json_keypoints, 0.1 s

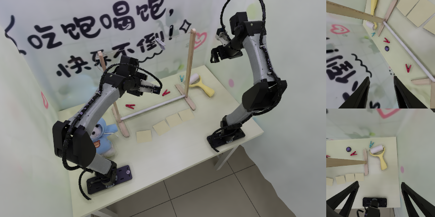R 277 -357 302, 47 0 -88, 0 -100 0, 93. L 294 33 252, 48 -53 -70, -51 48 -71, 50. Camera -295 157 878, 55 -20 -81, -35 -94 0
{"right": {"points": [220.5, -357.3, 408.1, 277.1, -300.6, 302.4, 276.8, -413.8, 302.0]}, "left": {"points": [235.9, 96.0, 335.5, 275.8, 49.6, 226.5, 311.6, 15.8, 276.5]}}

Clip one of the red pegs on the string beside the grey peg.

{"right": {"points": [220.4, -357.3, 408.2, 277.1, -300.5, 302.4, 276.7, -413.7, 302.1]}, "left": {"points": [248.1, 81.0, 308.2, 279.7, 53.0, 190.4, 322.1, 14.5, 232.3]}}
